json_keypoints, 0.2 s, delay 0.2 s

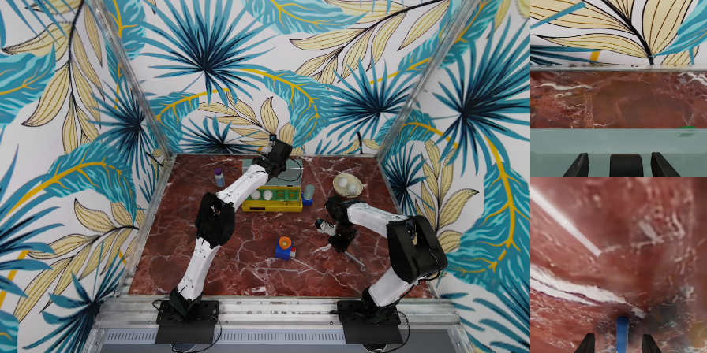R 224 -258 19, -14 -15 -98, 75 -66 0, 34. L 551 17 176, 79 0 -62, 0 -100 1, 45. Camera -106 55 889, 62 -1 -78, 0 -100 1
{"right": {"points": [240.5, -239.6, 136.0, 203.6, -239.9, 18.6, 244.3, -276.1, 18.5]}, "left": {"points": [457.2, 17.0, 250.5, 551.6, -15.7, 176.5, 551.3, 49.4, 176.0]}}

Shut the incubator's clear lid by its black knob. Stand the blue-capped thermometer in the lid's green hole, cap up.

{"right": {"points": [243.6, -240.1, 130.9, 207.0, -240.8, 13.5, 247.9, -276.4, 13.4]}, "left": {"points": [458.0, 16.8, 248.3, 552.5, -15.4, 174.4, 552.5, 48.9, 174.3]}}
